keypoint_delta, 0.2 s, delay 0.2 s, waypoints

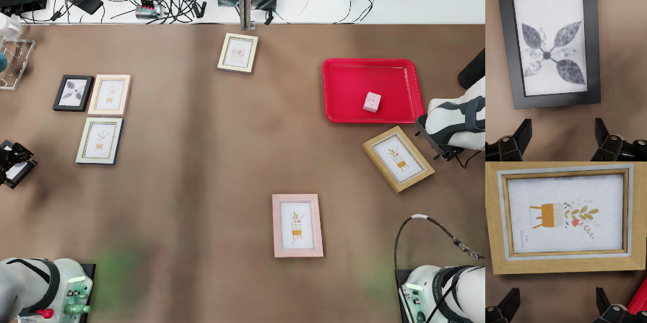R 574 936 415, 0 100 0, -45 0 89, 89. L -739 931 334, -1 100 0, 60 0 80, 75. Camera 973, -2 93 37, 100 3 0

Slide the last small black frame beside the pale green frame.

R500500500502500496501499506 L460500490542500470458500530
